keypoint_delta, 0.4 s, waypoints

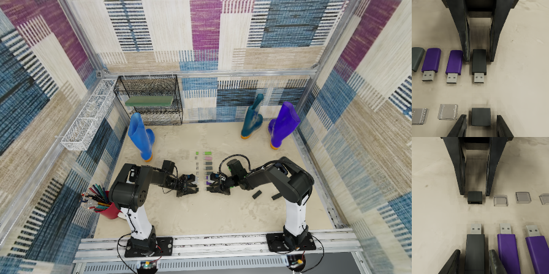R 20 883 377, -83 56 -3, -3 2 100, 29. L -71 882 373, 84 55 1, 3 -3 -100, 29. Camera 896, -1 77 64, 100 1 0

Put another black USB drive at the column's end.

R537445497495499521503499512 L501442499501500508501498499
